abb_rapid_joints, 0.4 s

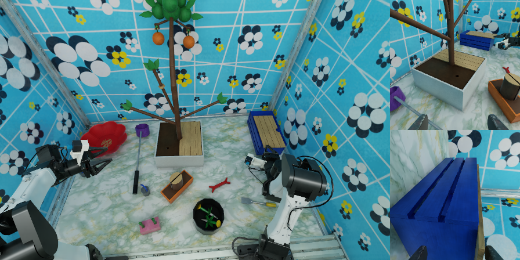R joints -21 117 27 81 -11 -91, 417 -434 77, 97 -17 -17, 16 -3 99, 54. L joints 24 88 60 -35 82 63, 345 278 241, 47 -87 -14, -88 -47 0, 55. Camera -65 -43 839, 65 -4 -76, -7 -100 -1
T_ROB_R: MoveAbsJ [-21.4,116.9,26.8,80.9,-11.3,-91.5], vmax, fine, tool0;
T_ROB_R: g_MoveTo 54.2;
T_ROB_L: MoveAbsJ [24.4,88.3,60.4,-34.6,81.6,62.5], vmax, fine, tool0;
T_ROB_L: g_MoveTo 55.0;

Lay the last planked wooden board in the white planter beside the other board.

T_ROB_R: MoveAbsJ [-21.3,116.4,26.9,84.7,-10.3,-91.0], vmax, fine, tool0;
T_ROB_R: g_MoveTo 53.6;
T_ROB_L: g_MoveTo 54.7;
